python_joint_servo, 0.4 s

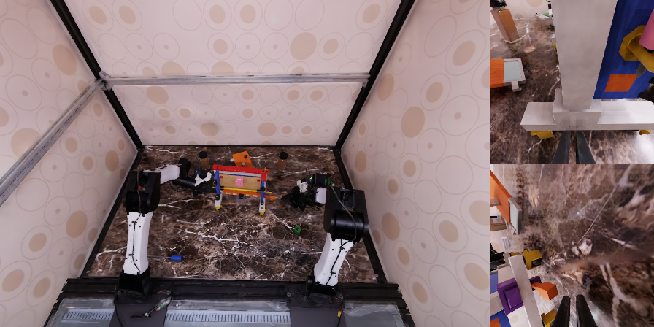R joints -8 111 56 -13 -46 28, 387 -237 21, 36 67 -65, -29 -58 -76, 5. L joints -8 140 97 -46 70 89, 423 95 41, -10 -93 -34, -99 11 -1, 8. Camera -121 -72 885, 64 2 -77, 2 -100 -1
right.servo_j([-0.137, 1.946, 0.971, -0.220, -0.796, 0.488])
right.gripper.move(0.005)
left.servo_j([-0.132, 2.438, 1.692, -0.804, 1.224, 1.558])
left.gripper.move(0.008)

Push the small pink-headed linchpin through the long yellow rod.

right.gripper.move(0.004)
left.servo_j([-0.143, 2.415, 1.664, -0.772, 1.224, 1.526])
left.gripper.move(0.007)
